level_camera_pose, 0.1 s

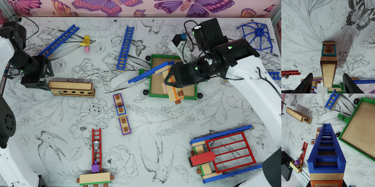R 92 665 333, -55 82 11, 79 48 38, 31. L -325 773 384, 26 97 -2, 5 1 100, 54. Camera 866, 0 92 40, 100 0 0
R523666333445582511579548538031 L419693346526597498505501600054

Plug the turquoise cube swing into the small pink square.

R523666333444582512579548538000 L420696346526597499506499600055
